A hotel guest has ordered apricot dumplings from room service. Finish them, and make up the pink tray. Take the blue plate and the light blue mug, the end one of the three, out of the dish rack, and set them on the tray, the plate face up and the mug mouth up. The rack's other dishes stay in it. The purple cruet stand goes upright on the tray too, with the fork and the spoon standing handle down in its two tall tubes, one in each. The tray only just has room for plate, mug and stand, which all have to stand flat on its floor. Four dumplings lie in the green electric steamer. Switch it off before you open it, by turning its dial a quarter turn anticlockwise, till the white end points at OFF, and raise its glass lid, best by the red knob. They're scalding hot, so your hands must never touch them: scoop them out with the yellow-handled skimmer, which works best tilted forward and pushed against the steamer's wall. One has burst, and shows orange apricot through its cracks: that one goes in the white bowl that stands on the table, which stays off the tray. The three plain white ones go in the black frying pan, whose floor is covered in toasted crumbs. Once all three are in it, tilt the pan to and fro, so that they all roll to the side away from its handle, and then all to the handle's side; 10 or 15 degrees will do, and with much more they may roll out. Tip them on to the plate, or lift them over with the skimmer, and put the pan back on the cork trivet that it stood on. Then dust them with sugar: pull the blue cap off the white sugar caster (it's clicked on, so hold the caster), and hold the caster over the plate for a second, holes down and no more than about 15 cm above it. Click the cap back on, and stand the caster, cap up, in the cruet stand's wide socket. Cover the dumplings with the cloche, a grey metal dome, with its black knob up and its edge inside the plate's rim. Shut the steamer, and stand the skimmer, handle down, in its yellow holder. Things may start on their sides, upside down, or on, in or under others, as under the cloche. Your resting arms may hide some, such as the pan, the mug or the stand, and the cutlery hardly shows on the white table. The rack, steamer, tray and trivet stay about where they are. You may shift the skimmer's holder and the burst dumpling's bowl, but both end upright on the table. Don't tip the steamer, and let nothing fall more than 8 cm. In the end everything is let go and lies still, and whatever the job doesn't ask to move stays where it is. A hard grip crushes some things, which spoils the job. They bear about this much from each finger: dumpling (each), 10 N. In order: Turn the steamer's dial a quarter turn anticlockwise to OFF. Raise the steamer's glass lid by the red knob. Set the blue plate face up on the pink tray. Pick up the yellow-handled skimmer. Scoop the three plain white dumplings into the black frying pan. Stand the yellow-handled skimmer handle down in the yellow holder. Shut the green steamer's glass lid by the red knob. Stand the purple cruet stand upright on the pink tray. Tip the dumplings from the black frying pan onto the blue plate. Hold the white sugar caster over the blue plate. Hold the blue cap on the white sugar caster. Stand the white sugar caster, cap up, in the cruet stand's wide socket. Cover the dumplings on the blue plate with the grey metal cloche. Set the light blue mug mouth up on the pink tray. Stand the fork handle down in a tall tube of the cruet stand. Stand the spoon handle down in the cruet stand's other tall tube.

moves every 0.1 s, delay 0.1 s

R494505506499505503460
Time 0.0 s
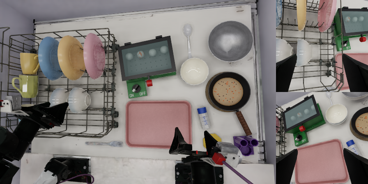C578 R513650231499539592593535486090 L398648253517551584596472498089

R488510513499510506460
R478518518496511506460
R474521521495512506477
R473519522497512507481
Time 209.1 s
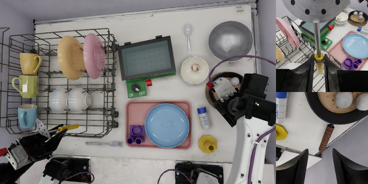C578 R557695240503600502583496556047 L410641232570514570571501429016

R521530489499516503500
R517527490498512503500
R513524491498510502500
R510522493498508502500
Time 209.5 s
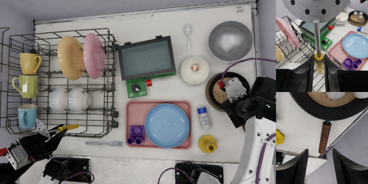C578 R563700238503600502589497545047 L410641232570514570571501429016

R509522491498508502500
R509522490497508503500
R509521490497507503500
R507520491497506503500
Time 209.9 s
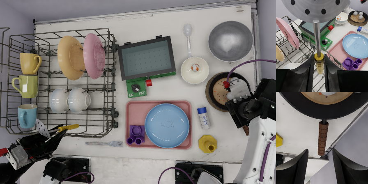C578 R565702236502600501592498539047 L410641232570514570571501429016

R507520491498506502500
R506519491498506502500
R505518491498505502500
R503516493498504502500
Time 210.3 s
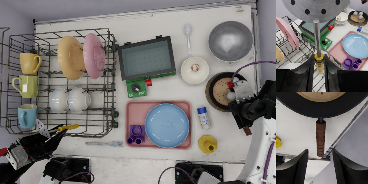C578 R567704235502600501594498535047 L410641232570514570571501429016

R501515494498503502500
R500515494497502502500
R500515494497502503500
R500515494497501503500
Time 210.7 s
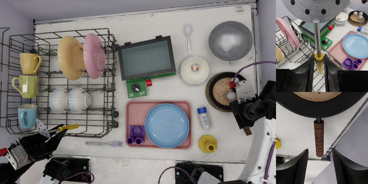C578 R568704235502600501594498534047 L410641232570514570571501429016

R500512494498501502500
R500507497
hold
hold
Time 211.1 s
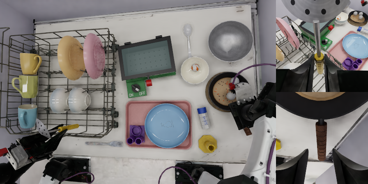C578 R568708233500600499595501532047 L410641232570514570571501429016

hold
hold
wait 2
R502507503501500499500
R505515507503500498500
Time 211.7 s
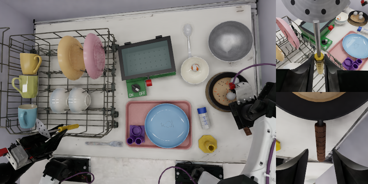C578 R568708234500600500595500532047 L410641232570514570571501429016

R504523505
R502529503500500499500
R501526501
R501522501499500500500
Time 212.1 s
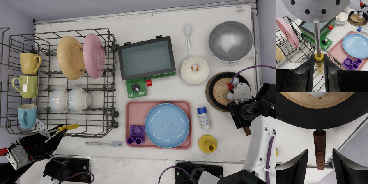C578 R568715234500600500595500532047 L410641232570514570571501429016

R501516501
R501512501
R501508500
R501505500
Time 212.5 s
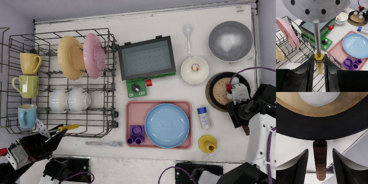C578 R568719234500600500595500532047 L410641232570514570571501429016

R501503500
R500503499
R500503499
R500503499
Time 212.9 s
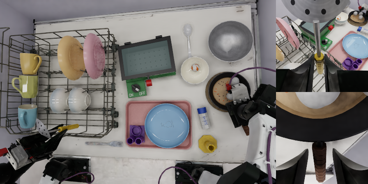C578 R568719234500600500595499532047 L410641232570514570571501429016

R500502499499499500460
R500500499499499500460
R500500499499500500466
R500499499499500500482
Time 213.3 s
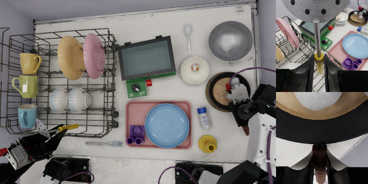C578 R568720234500600500595500532019 L410641232570514570571501429016

R500499500499500500482
R500499500499500500482
R498493495497500501490
R495486491496500502490
R496475492496500502490
R496464493496500502490
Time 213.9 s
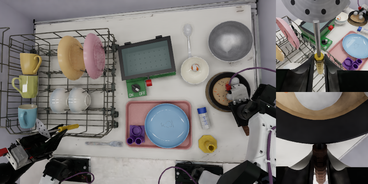C578 R567719233499600498595502532019 L410641232570514570571501429016

R499456497499500500490
R503450504503500498490
R506451509506500496490
R507454512508500495490
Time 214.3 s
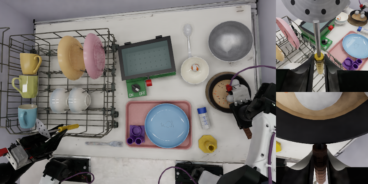C578 R567710232497600494595505532019 L410641232570514570571501429016

R505466510507500496490
R503476507505500497490
R503481505505500498490
R504482506505500497490
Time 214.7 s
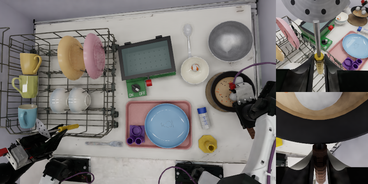C578 R567706232498600495595504532019 L410641232570514570571501429016

R505483508506500497490
R504483509506500497490
R504484509506500497490
R503488506505500498490
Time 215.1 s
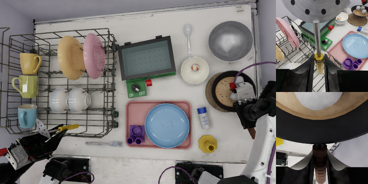C578 R568704233499600497595502532019 L410641232570514570571501429016

R501495503
hold
R499503500
R499503500
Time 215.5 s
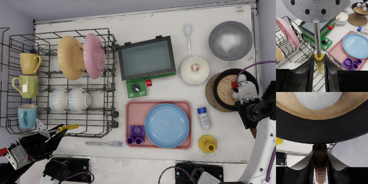C578 R568701234501600499595500532019 L410641232570514570571501429016

R499503500
R499503500
R499503500
R499503500
R500503500
R500503500
R500503500
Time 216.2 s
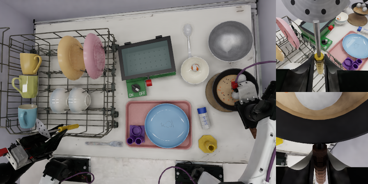C578 R568701234500600500595500532019 L410641232570514570571501429016

R500503504503499501490
R500504507508498502490
R500504506511498503490
R499503502512499504490
R499499500513499503490
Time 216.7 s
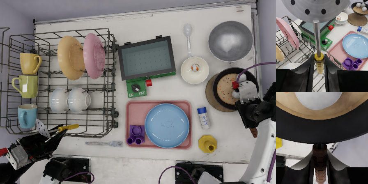C578 R568703235497600505595501532019 L410641232570514570571501429016

R499496501513499502490
R498497501511499502490
R498498501508500502490
R497499501506499501490
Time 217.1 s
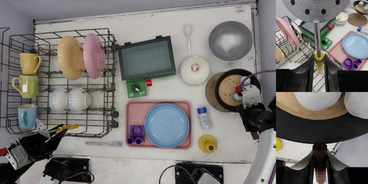C578 R569703234494599515595501531019 L410641232570514570571501429016

R497499502504499500490
R497498502503499500490
R498497502
R498498502
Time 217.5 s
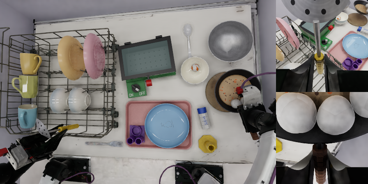C578 R568703234494598516595501531019 L410641232570514570571501429016

R498498501
R498497496497501499490
R498497491492502498490
R499495490487502497490
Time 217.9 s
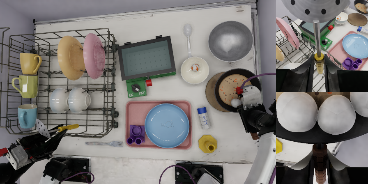C578 R568703234494598518595500532019 L410641232570514570571501429016

R500493490484502495490
R501490495483502494490
R503491496482502494490
R503492495481503494490
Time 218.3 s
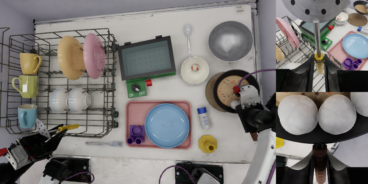C578 R567700233498600508594500533019 L410641232570514570571501429016

R503492493480503494490
R502492493480503493490
R502491494480503493490
R502492495481503493490
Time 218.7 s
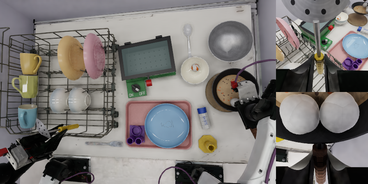C578 R568698234502600495594499533019 L410641232570514570571501429016

R503492496482502494490
R503494497485502494490
R503495498487501495490
R503496497489501495490
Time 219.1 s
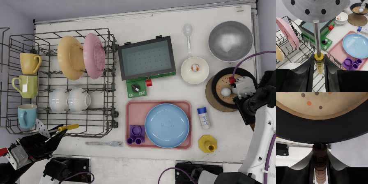C578 R567697236505599487595500533019 L410641232570514570571501429016

R503496496491501496490
R503497495492501497490
R503497495493501497490
R503498496494501497490
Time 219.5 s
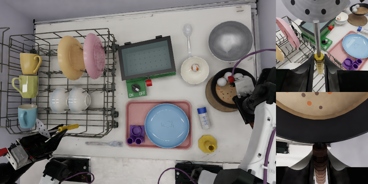C578 R567696235506598484594500533019 L410641232570514570571501429016

R503498497494501497490
R502499497495501497490
R501499497496501498490
R500499497
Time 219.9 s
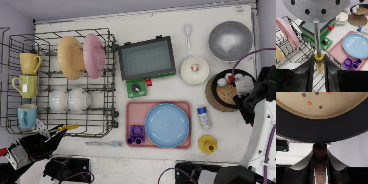C578 R568696235508598479595499532019 L410641232570514570571501429016

hold
hold
hold
hold
